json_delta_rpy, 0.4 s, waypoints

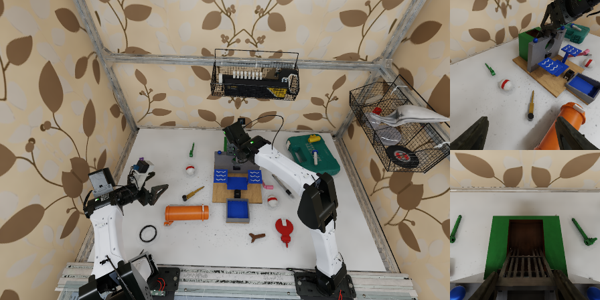R 475 -1 187, 73 2 -68, 2 -100 -1, 59. L 272 293 215, 70 -59 -40, -65 -76 0, 75. Camera -128 51 879, 64 1 -77, 3 -100 1

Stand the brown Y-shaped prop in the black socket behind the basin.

{"right": {"position": {"x": -3.0, "y": 0.5, "z": 2.3}, "rotation": {"roll": -0.2, "pitch": -0.1, "yaw": 0.0}, "grip": 0.78}, "left": {"position": {"x": 0.0, "y": 0.0, "z": 0.1}, "rotation": {"roll": -0.1, "pitch": 0.0, "yaw": 0.0}, "grip": 0.81}}
